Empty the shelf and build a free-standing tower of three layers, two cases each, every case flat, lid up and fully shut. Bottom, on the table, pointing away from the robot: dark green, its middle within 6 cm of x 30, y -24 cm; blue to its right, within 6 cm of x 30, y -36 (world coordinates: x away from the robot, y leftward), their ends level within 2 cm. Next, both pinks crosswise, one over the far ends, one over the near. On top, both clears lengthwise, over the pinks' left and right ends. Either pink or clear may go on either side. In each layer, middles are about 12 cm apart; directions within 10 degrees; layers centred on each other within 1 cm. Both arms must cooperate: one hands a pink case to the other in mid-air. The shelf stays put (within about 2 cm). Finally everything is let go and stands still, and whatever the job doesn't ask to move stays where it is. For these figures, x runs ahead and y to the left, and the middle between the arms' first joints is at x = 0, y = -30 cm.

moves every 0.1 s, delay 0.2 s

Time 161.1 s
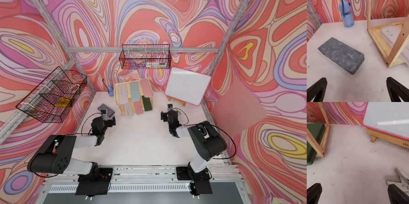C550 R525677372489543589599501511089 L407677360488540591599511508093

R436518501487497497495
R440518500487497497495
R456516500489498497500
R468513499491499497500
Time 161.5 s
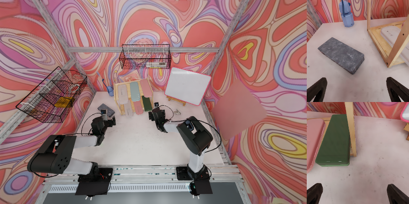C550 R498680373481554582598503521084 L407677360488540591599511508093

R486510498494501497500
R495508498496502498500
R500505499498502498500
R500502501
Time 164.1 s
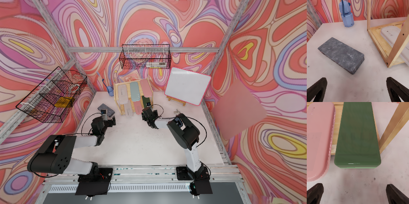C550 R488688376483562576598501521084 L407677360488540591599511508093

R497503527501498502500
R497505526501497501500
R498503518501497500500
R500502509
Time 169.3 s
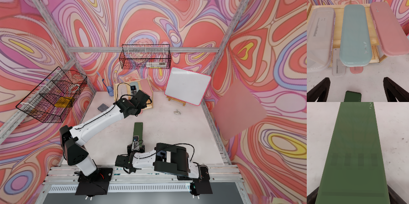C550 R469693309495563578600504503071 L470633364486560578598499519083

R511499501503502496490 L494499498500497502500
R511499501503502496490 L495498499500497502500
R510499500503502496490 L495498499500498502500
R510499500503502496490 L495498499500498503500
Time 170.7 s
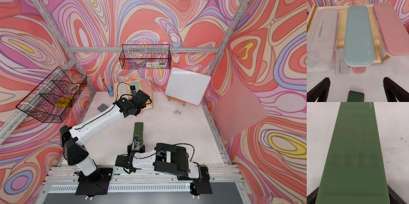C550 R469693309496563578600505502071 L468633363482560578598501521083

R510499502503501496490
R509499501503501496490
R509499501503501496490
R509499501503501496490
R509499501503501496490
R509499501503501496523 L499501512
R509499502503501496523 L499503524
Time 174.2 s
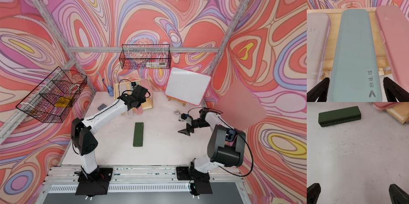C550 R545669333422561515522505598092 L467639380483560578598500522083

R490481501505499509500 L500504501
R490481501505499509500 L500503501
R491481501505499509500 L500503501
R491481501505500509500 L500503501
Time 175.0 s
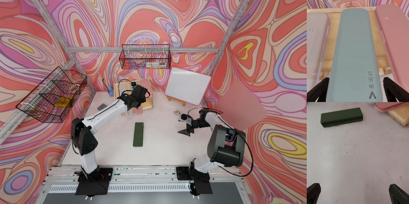C550 R545668333421560514520504598092 L466640381483560578598500521083

R491481502504500509500
R491481502504500509500
R492483502504500508500
R493486502504500507500
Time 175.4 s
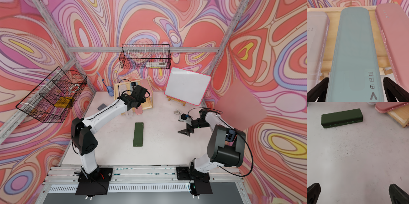C550 R545667333420558514520504598092 L466640381483560578598500521083

R495490501503500505500
R496491501503500503500
R497492501503500503500
R497493501502500502500
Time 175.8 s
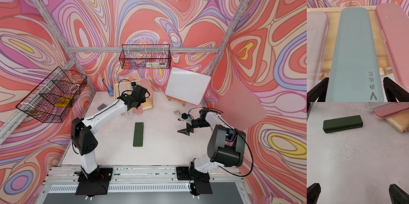C550 R544666333418555515520504598092 L466640381484560578598500521083

R497493501502500502500
R497493501502500502500
R497494501502500502500 L500501499500500500460
R497494501502500502500 L500501500500500500460
R497494501502500502500 L500500500500500500460
R497494501502500502500 L500500499500500500460
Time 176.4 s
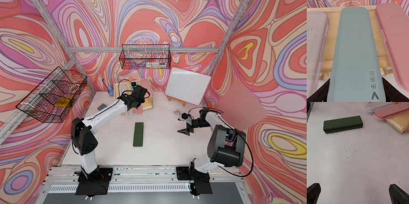C550 R544665333418555515520503598092 L466641381484560578598500521069

R497494501502500502500 L500500499500500500460
R498494501502500502500
R498496501
R499498501 L501488493
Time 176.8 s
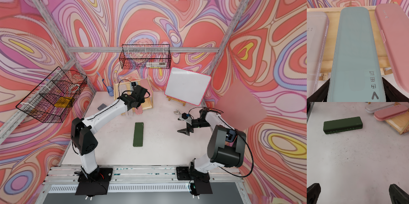C550 R543665333418554515520503598092 L466641381484560578598500520069

L502476487
L507469464
L511463442
L514464421502498499490
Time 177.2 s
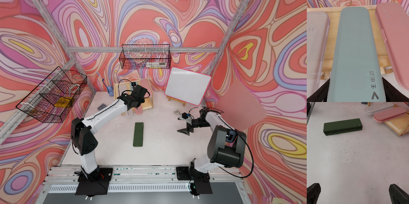C550 R543664333417554516520502598092 L467640379483561577598502520069

L509463411504496498490
L506469412505495498490
L507476416504496499490
L516483422504499501490
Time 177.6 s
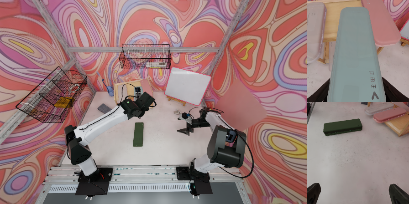C550 R543664333417553516520502598092 L477633356488563577599501514069

L523486426505501501490
L528494433506503500490
L532505440507503500490
L523533455506502501490
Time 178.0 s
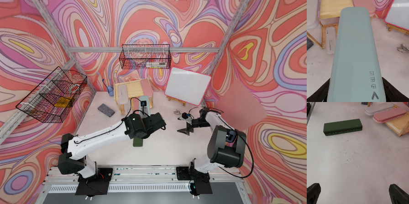C550 R543664333417553516520502598092 L491631326496562578600500505069

L516552469506500501490
L505566485506498499490
L504570497506497496490
L506571502506497494490
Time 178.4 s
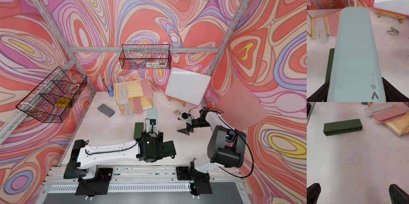C550 R543664333417553516520502598092 L497649311498562578600505498069

L509570504507498492490
L511564505507498491490
L510558505507498492490
L511539505507498491490
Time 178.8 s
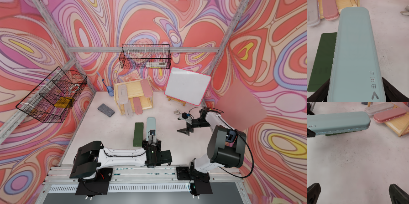C550 R543664333417553516520502598092 L496674311496562578600507499069

L510525505506498492490
L508514505506498493490
L506511505506498495490
L502505504506498497490
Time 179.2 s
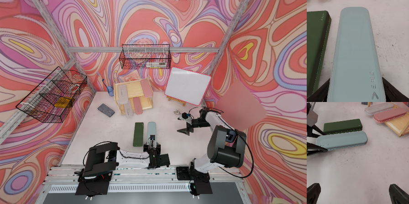C550 R543664333417553516520502598092 L498692311499562579600502500069

L500501503505498499490
L499498501503499500490
L498498501
L497498501
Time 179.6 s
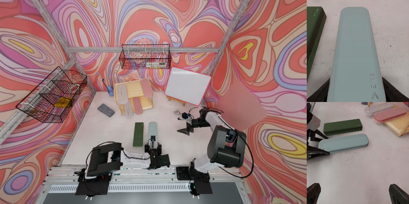C550 R543664333417553516520502598092 L499694312500559581600499500069

L497498501
L496498500
L496497500
L496498500502499502490
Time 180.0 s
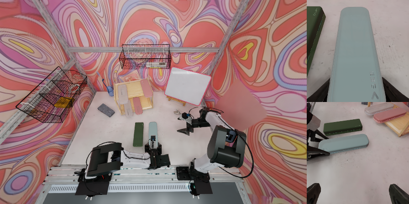C550 R543664333417553516520502598092 L499694312501559581600499500069

L496498501502499502490
L496498500502499502490
L496498500502499502490
L496498500502499502490
L496498500502499502490
L496498500502499502490
L496498501502499502490
L496498501
L497497501
L498497501
L498497501
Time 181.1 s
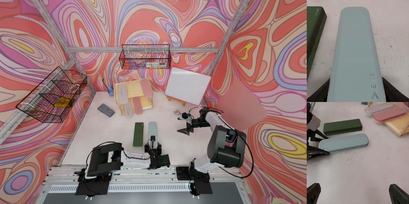C550 R543664333417553516520502598092 L499694312500559581600499501069

L499497501
L499497501
L499497501
L499497501
L499497501
L499497501
L500497501
L500498501
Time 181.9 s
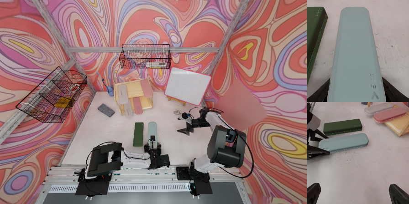C550 R543664333417553516520502598092 L498694312499559581600500501069

L501498501
L501498500
L505498502500501500490
L508498503499503500490
L508498503
L509498501
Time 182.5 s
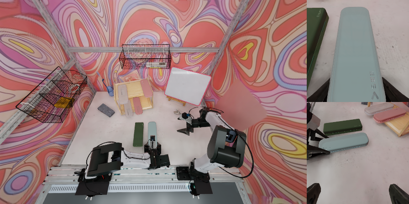C550 R543664333417553516520502598092 L498694312499558581600501501069

L508498501
L508498501
L508498501
L507498501
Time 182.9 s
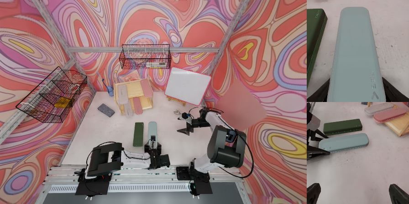C550 R543664333417553516520502598092 L498694312499558581600502500069

L507498501
L507498501
L507498501
L507498501
L507498500
L505499500
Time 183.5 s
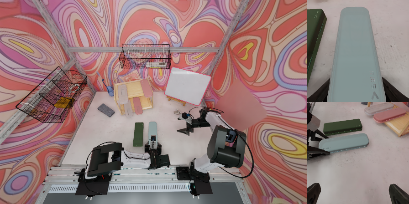C550 R543664333417553516520502598092 L499694312500558581600502499069

L503499500
hold
hold
hold
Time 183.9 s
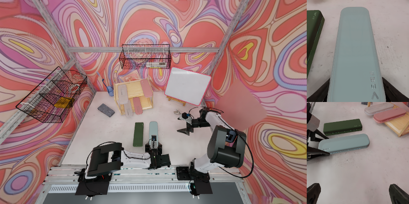C550 R543664333417553516520502598092 L500693312501558581600501499069

L501500500499500499525
L501500500499500499525
L501500500499500499523
hold
hold
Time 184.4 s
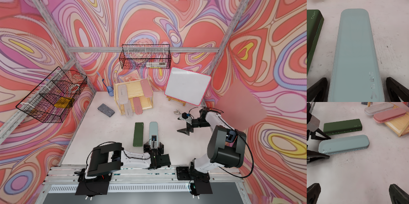C550 R543664333417553516520502598092 L500693312501558581600501498092

hold
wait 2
L500487495
L500475491
L500455485
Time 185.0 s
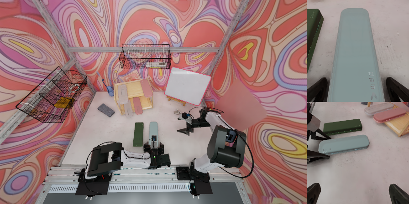C550 R543664333417553516520502598092 L500694312501559581600501498092

L499437480
R488503505500505500500 L478439487501510499500
R476506511500511500500 L454451498502520501500
R454511520499520499500 L431471512502530503500
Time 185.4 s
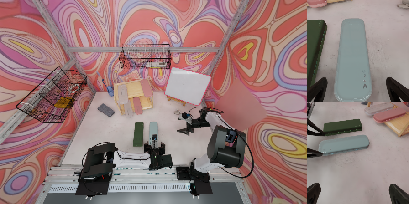C550 R543664334417553516520501598092 L502679308505559581600497496092

R442512533499529499500 L436480523503537501500
R436513549500538499496 L447483526504543498500
R435513562500546499500 L457481524505549497500
R431512570502552500495 L462479520506553497500
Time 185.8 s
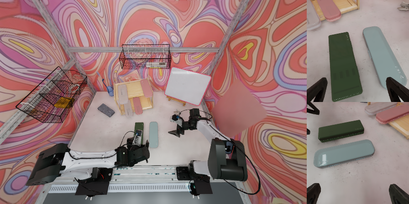C550 R524670333421557522530505595091 L471673315522561576596501472092

R429507574504556501500 L464480515506557497500
R435506576505558503500 L464485509506562498500
R442499578508559504500 L463491502504566498500
R445490577511557506500 L458490500503568496500
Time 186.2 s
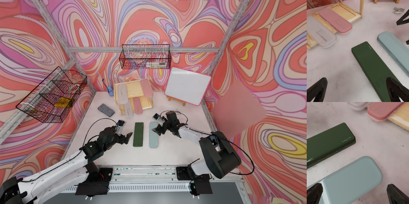C550 R500681341435566538554506584086 L451667327542557570586499449092

R447490568511553506500 L454478503506567491500
R464492554509545506495 L465472498509560486500
R480496541506537504495 L471472493509552484500
R502497527505527502500 L482475489509539484500
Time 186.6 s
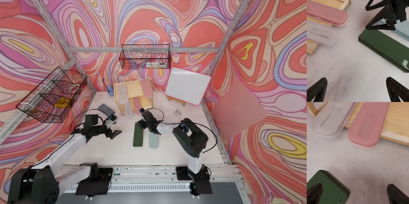C550 R475684358457565563583502555085 L434670334561567543559498419092

R510496519504519501500 L494480486507527485500
R513496512504513501500 L508483480505518487500
R508495511504510501500 L516485480503511490500
R505494511505508502500 L514487487501506491500
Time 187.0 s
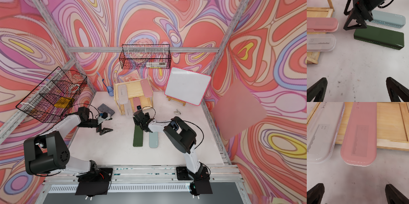C550 R472685364471564571593501536082 L425667335577560522528501404092

R504493511505507502500 L511489493500503492500
R503493511505506502500 L510489495500502493500
R503493510505506502500 L510490496500501493500
R503493510505506502500 L509490497499501493500
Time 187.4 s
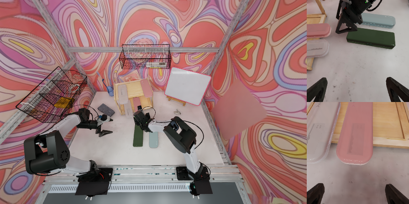C550 R472685364473565571594501535082 L426666333579559520523501403092

R503493510505506502500 L509490497499501493500
R503493511505506502500 L509490497499501493500
R503493510505506502500 L509490497499500493500
R502493510505505502500 L509490497499500493500
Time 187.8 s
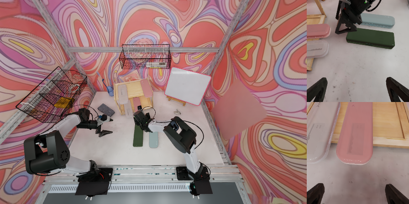C550 R472685364473565571594501534082 L426666332579559519523502403092

R501493509505504502500 L509491497499500493500
R500493509505504502500 L509491497499500493500
R500494509505504502500 L509491497499500493500
R500494509505504502500 L509491497499500493500
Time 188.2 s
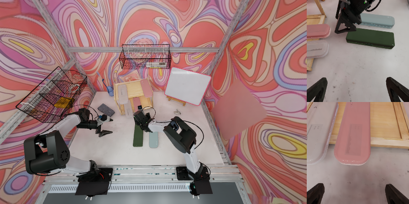C550 R473685364474564572594501533082 L426666332579559519523502403092

R500494508504504502500 L509491497499500493500
R499493508504503503500 L508492497499500494500
R499493508504503503500 L506494497499500496500
R499493508504503503500 L504496497
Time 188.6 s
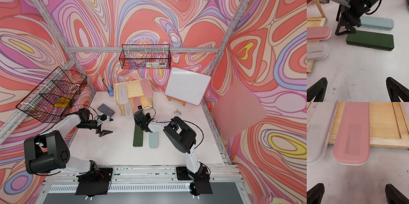C550 R473685364475564572595501532082 L427665332581556519523501403092

R499493508504503503500 L502498497
R499493508504503503500 L502498497
R500493508504503502500 L502498497
R500495506503503501500 L501498498
